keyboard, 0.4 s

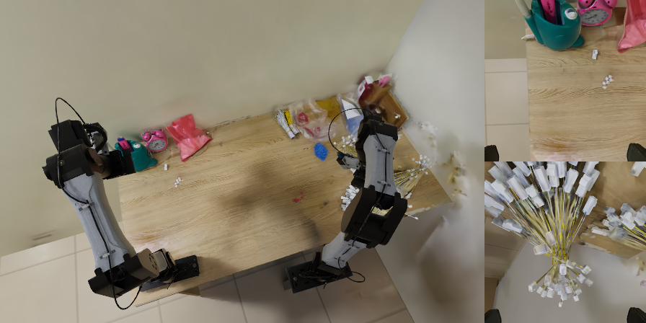R 428 814 350, 45 86 -23, 62 -12 78, 91. L -365 689 342, -11 90 42, 96 -2 28, 92. Camera 992, 0 89 46, 100 0 0

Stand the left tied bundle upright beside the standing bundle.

esc
